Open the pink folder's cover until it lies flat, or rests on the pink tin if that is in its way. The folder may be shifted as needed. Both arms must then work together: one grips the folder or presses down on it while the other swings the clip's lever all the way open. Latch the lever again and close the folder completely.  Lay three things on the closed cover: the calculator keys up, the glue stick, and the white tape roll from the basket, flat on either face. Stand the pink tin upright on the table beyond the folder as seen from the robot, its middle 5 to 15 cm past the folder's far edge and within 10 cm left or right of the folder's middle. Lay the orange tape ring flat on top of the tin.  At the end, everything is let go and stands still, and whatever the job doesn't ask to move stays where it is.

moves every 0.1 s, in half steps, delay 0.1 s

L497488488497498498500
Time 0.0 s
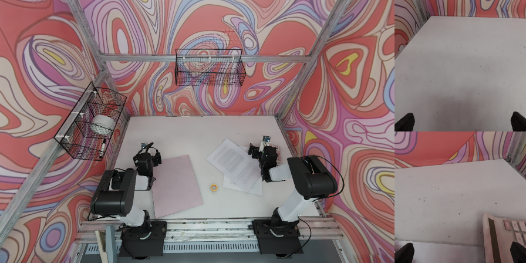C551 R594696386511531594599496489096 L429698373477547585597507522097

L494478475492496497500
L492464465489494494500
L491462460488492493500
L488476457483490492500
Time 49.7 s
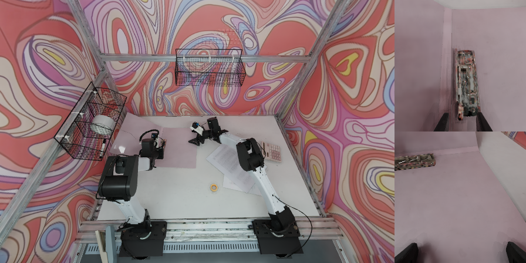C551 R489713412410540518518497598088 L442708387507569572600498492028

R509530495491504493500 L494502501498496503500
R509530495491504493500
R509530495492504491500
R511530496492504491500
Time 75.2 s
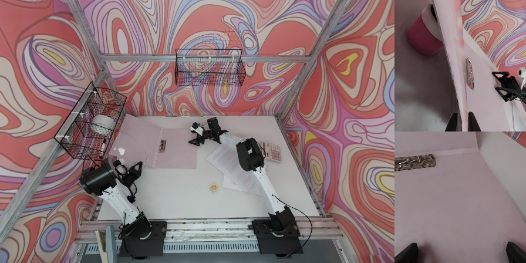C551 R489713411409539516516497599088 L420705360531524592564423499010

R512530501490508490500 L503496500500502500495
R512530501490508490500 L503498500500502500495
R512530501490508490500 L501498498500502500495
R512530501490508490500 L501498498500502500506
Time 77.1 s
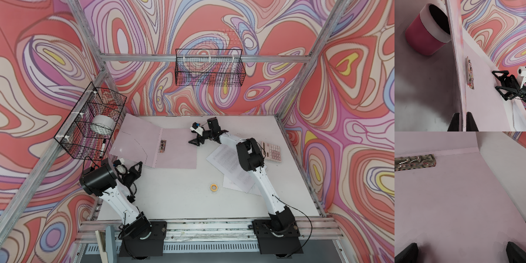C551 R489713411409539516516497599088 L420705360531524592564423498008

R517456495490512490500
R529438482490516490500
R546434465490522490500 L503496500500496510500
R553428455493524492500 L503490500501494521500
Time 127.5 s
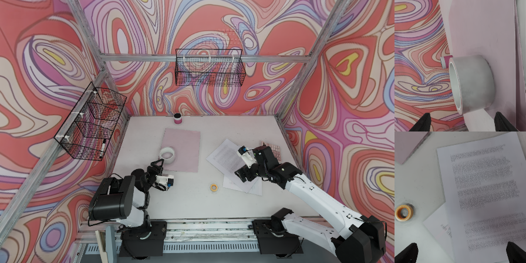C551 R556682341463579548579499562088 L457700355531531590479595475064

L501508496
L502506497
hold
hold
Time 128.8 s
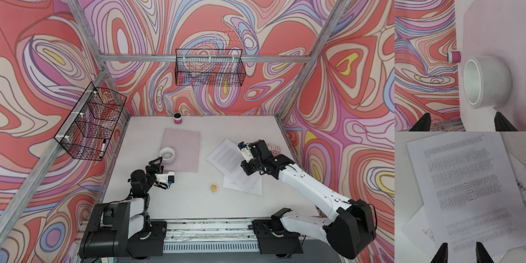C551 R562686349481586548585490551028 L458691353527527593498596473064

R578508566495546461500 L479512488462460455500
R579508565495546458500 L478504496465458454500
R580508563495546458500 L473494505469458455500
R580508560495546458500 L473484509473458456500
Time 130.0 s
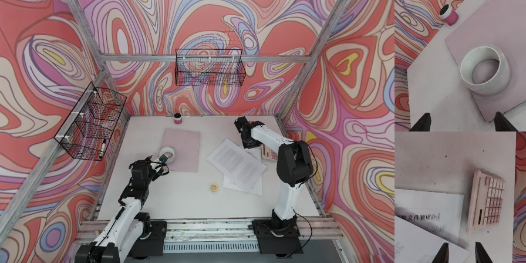C551 R588694385553580528584445498027 L449686355506552585571558460064

R569496513488532460500 L472472519489470471500
R553492491488520470500 L471474518489470471500
R538486474489510479500 L470472519489468469500
R527484478491506483500 L466468524487464465500
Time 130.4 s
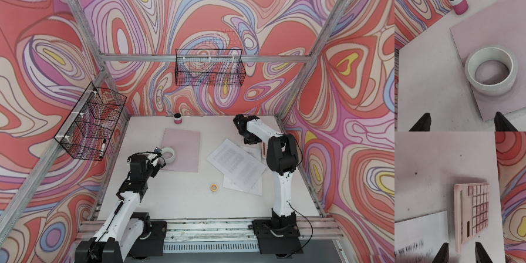C551 R595696391566573518575435488027 L444684357502558581586541468064

R522488484491504485500 L466464527487462462500
R521490486493504487500 L469468524488464463500
R521490489493502487500 L472472519489468466500
R519496489493502489500 L479476514489474471500
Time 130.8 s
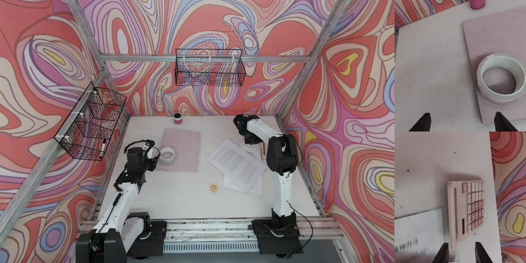C551 R596694390568572517573433487027 L439681360499564577596522482064

R515500491493502492500 L486480512492482481500
R508502496497502495500 L487480513495486483500
L486480515495484483500
L482476516495482481500
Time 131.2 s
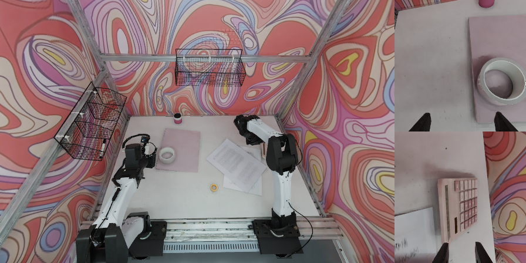C551 R598694388571569514570430488027 L437681361500569573599510491064

L484472518496482482500
L486474515499488489500
L491480511499494494500
L493484509
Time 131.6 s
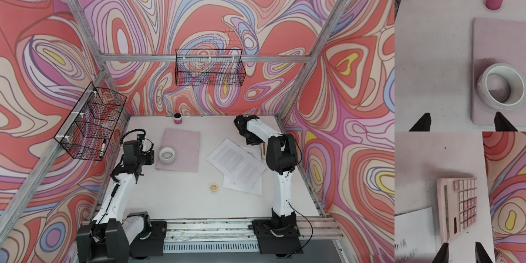C551 R598694388572569514570429488027 L435679362500571571600501499064

L494484511
L493480512
L493480512
L493482512
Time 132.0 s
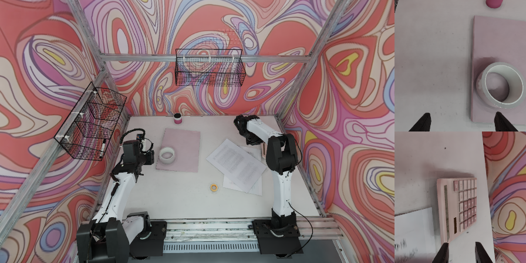C551 R598694388572569514570429488027 L435679362501572570600499500064

L495490506
L498496503
hold
hold
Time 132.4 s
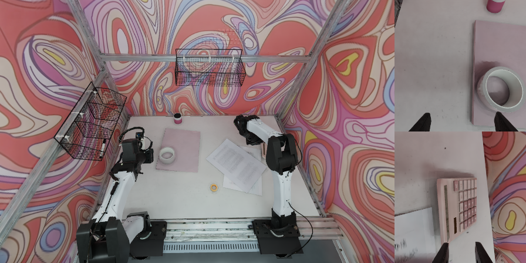C551 R598694388572569514570429488027 L435678363500571571600500500064

R505524504
R512548507
R517570508499498502500
R523582503496496499500
R519566502496496499500
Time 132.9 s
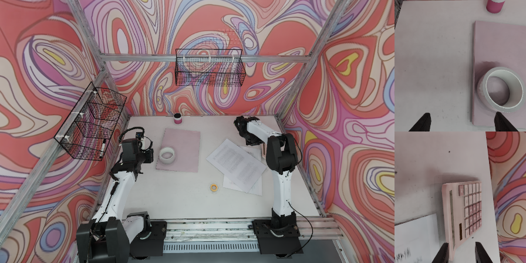C551 R599699390571569515570430487027 L435678363500571571600500500064

R516550502
R517538501
R515530497
R519530492
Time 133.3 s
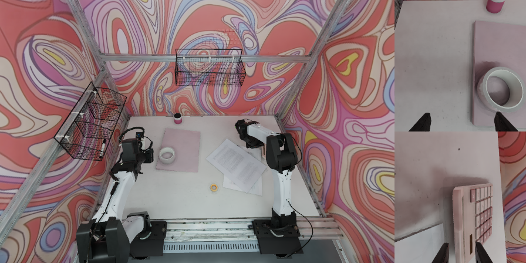C551 R602706390571569516571430487027 L435678363500571571600500500064

R518526494
R519528489494498498500
R516522490494498498500
R516522490494498498500
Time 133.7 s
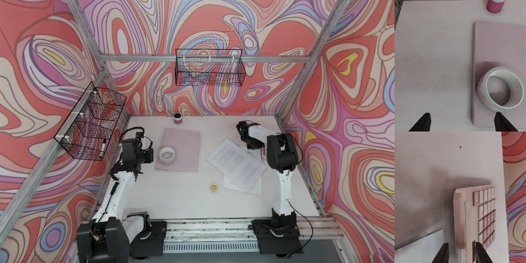C551 R603708390571569516571431487027 L434678363500571571600500500064

R517524488494498498500
R518526486494498498500
R519524489494498498500
R515520491
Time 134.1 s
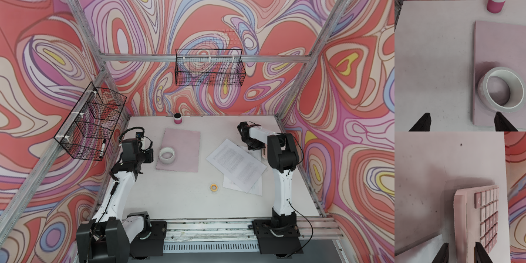C551 R605710390571569516571431487027 L434678363500571571600500500064

R509514492
R507514491494498498474
R507514488494498498474
R507514488494498498490
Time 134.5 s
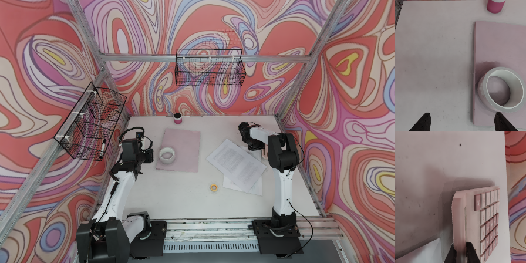C551 R606711390571569516571430487009 L434678363500571571600500500064

R505514487493500499493
R505514487494500501493
R501514488496500502493
R500512490
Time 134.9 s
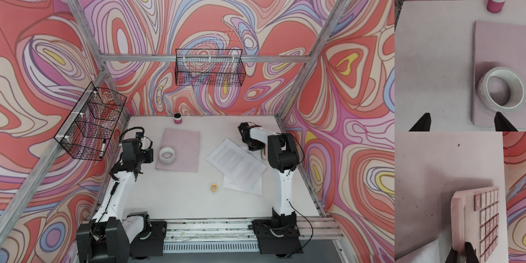C551 R606711390572567517569429488009 L434678363500571571600500500064

R499512492496502505493
R497512490497502508493
R496512492497502508493
R496512492497502508493
R496512492497502508492
R496510492495502506493
R498510493496502505493
R498510493496502505493
R498510493496502505492
R498510493496502505493
R498510493496502505493
R498510493496502505493
R498510493496502505493
R497462490496502505493
R497416490496502505493
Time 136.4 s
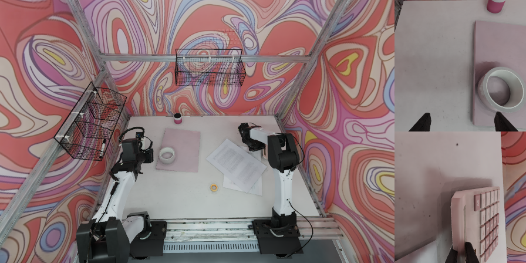C551 R607711390573566517568428488009 L434678363500571571600500500064

R482394494496492505493
R467378500502480501493
R445386515511464496493
R425402528516452492493
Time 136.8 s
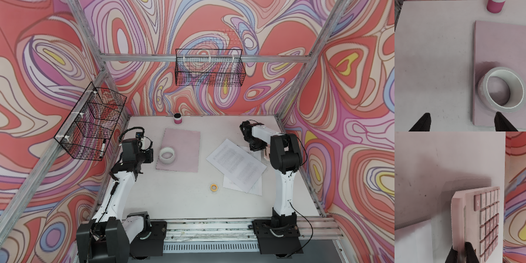C551 R605706386568573513574433494009 L434678363500571571600500500064

R411428529515444491493
R407444534515440491493
R411444539517440491493
R411436545523442493493
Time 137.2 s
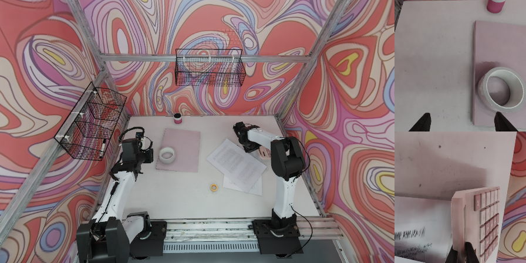C551 R592703385561574527574434515009 L434678363500571571600500500064

R408428550528442494493
R405428550528442494493
R402428550528442497493
R399428551528442497493
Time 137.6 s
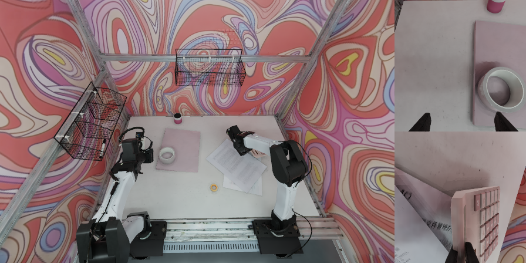C551 R578704385550575543567435535009 L434678363500571571600500500064

R399426551528442499493
R398424549530442501493
R393422549530442501493
R392420547532442502493
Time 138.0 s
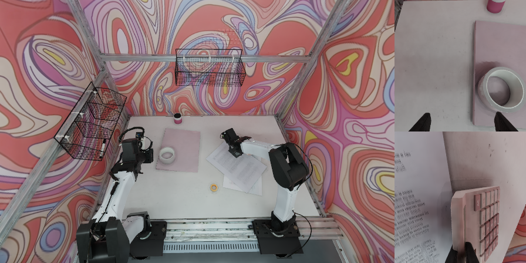C551 R565705386534576555556436553009 L434678363500571571600500500064

R388418549533442503493
R387416546532442505493
R386412548533444506493
R385410547532444507493
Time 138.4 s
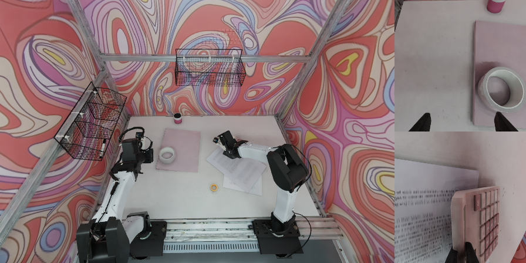C551 R551706387516577562539437567009 L434678363500571571600500500064

R389412545534446509493
R398416542531452509493
R409418541531458509493
R429420538529472508493
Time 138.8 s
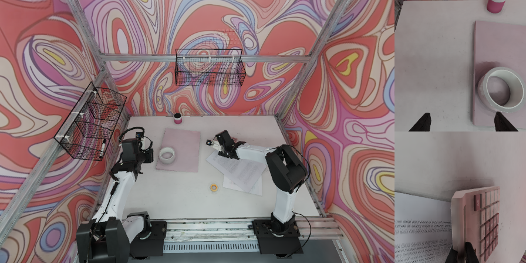C551 R539705387497576565523437575009 L434678363500571571600500500064

R435422541531476506493
R438422540529480508493
R438422540531482509493
R439424542531484509493
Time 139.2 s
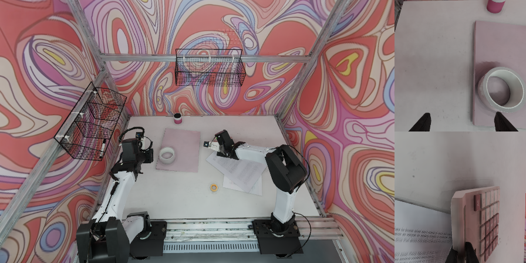C551 R534704387488576564514438577009 L434678363500571571600500500064

R440424544531484509493
R443426544529486508493
R441424546529486508493
R443420547531488509493
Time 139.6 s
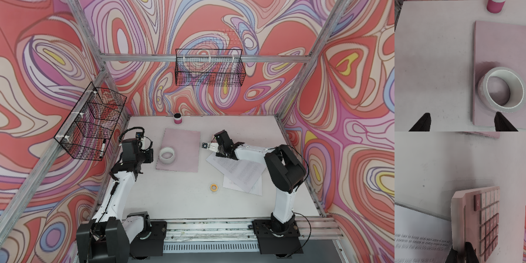C551 R531705386483576562509438578009 L434678363500571571600500500064

R447416548533492510493
R454418545531494512493
R457418545530496511493
R459418546530498511493
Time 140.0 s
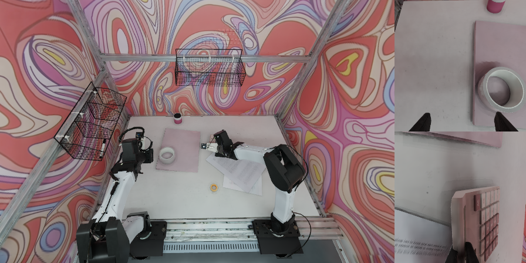C551 R529705386481576562506438578009 L434678363500571571600500500064

R461418546531500509493
R467426542528500509493
R481446531522502507493
R495466519515504504493
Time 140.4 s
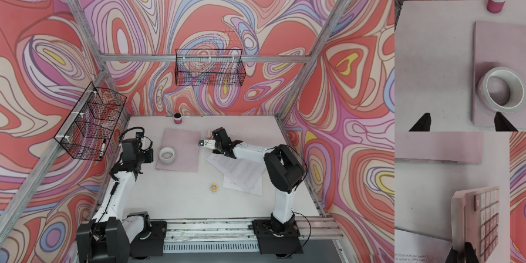C551 R525698390477570567507432573009 L434678363500571571600500500064

R501480511509504502493
R501486506
R500488503
R499492502
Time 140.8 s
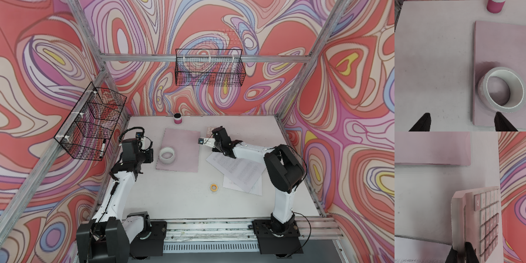C551 R525696392477567571508429570009 L434678363500571571600500500064

R498492499
R498492499
R498492499
R498492499
R498494499
R500494500
R500494500
R498494499
R498494499
R498496499
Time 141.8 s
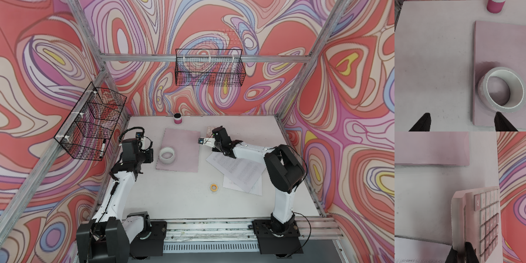C551 R525696392477567571508429570009 L434678363500571571600500500064

hold
hold
hold
R472502501500484500493
R442502503500466500493
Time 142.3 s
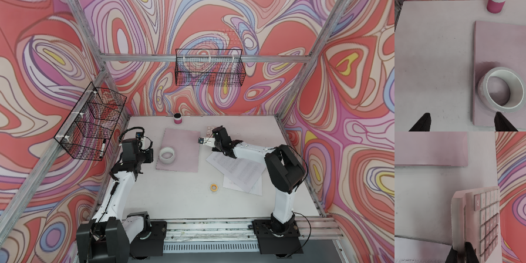C551 R524695392477566571508428569009 L434677363500571571600500500064

R418502504501452498493
R405514502500444497493
R403538498497442495493
R405556492493440492493
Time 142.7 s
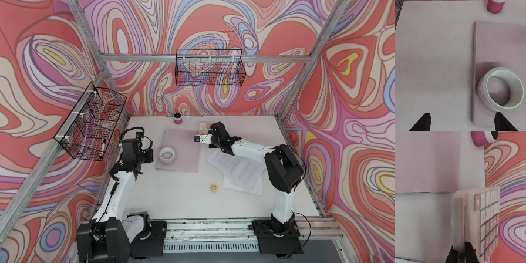C551 R514688394462562569497425566009 L434677363500571571600500500064

R406556490492438494493
R405550489492438494493
R406548487492438494493
R407552483492438494493
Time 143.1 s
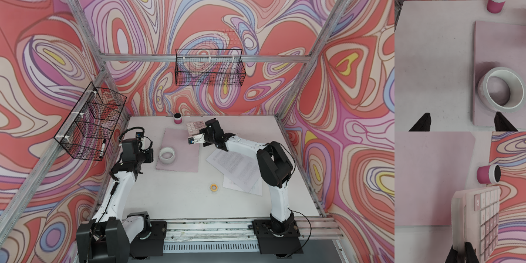C551 R500688395445561557479423561009 L434677363500571571600500500064

R418566479491442493493
R430580476487448490493
R451598475487460490493
R467610474486468492493
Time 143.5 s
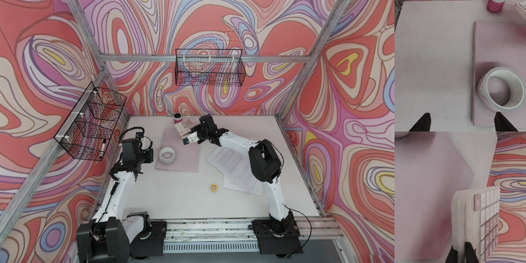C551 R487689396433560544464422551009 L434677363500571571600500500064

R484598475486478492493
R489592481487486495493
R493580487490490497493
R494578488491492498493
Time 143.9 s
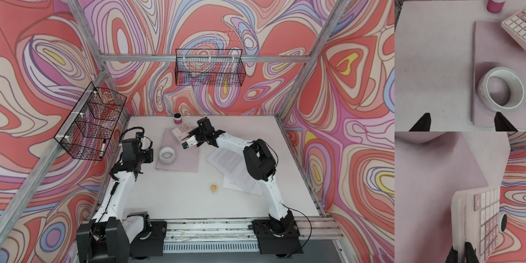C551 R485697395432563538458424550009 L434677363500571571600500500064

R494580488491492498493
R497584485490492497493
R499588482487494497493
R500588480485494496493
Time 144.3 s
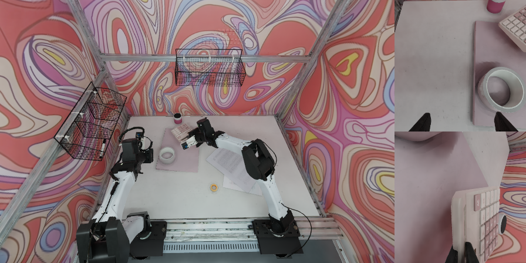C551 R484698395431561538459423548009 L434677363500571571600500500064

R502592478485494496493
R502594478485494496493
R502594478485494496493
R503588477484494495493
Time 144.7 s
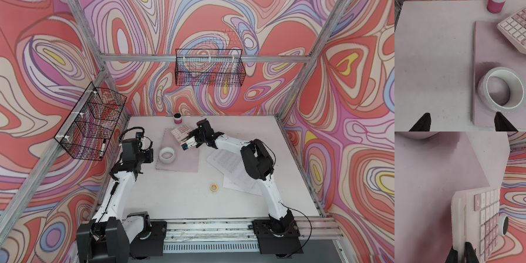C551 R484700396430561539459422548009 L434677363500571571600500500064

R504582478485494493493
R503576477487494495526
R504576478485494496526
R506576477485494496519
